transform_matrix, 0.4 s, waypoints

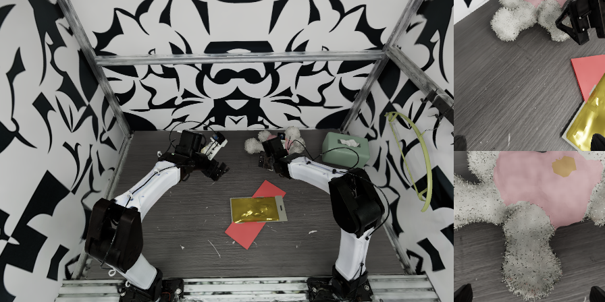R 473 -154 100, 68 -14 -72, -19 -98 1, 91. L 396 88 196, 48 -56 -67, -75 -66 1, 91. Camera -115 60 883, 63 -1 -77, -2 -100 -1
right matrix: 0.712 -0.190 0.677 0.473 -0.131 -0.982 -0.137 -0.154 0.690 0.009 -0.723 0.100; gripper: 0.091
left matrix: 0.453 -0.749 0.485 0.396 -0.501 -0.663 -0.557 0.088 0.738 0.009 -0.675 0.196; gripper: 0.091

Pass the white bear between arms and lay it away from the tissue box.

right matrix: 0.706 -0.192 0.681 0.474 -0.135 -0.981 -0.137 -0.154 0.695 0.005 -0.719 0.101
left matrix: 0.419 -0.766 0.487 0.404 -0.500 -0.643 -0.581 0.082 0.758 0.000 -0.652 0.200
